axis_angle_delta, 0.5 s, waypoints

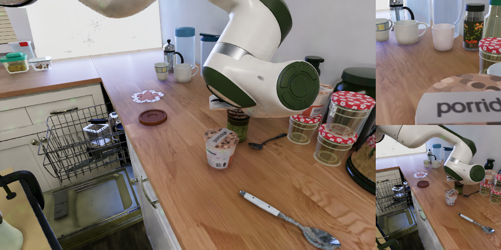R 649 -261 110, 61 61 -50, 71 -70 1, 74. Camera 129 -542 384, 62 59 -51, 68 -73 -2

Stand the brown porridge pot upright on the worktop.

position: 0.5 8.6 2.2; rotation: 0.34 -0.59 -0.73 2.4; gripper: 6.7
